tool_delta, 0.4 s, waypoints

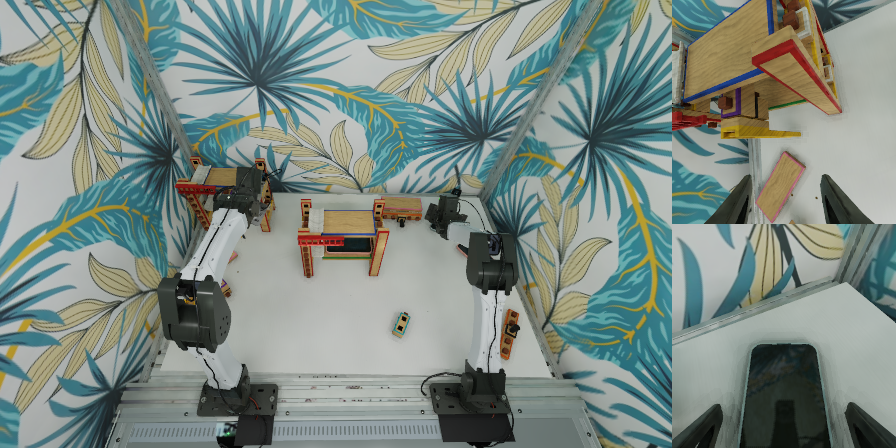R 447 860 740, 38 56 74, 89 -1 -45, 93. L -266 661 583, -33 71 63, 87 49 -10, 50. Camera 896, 1 78 62, 100 -2 0

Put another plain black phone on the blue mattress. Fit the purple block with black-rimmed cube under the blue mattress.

R500500500500500500501 L396491532481456450501
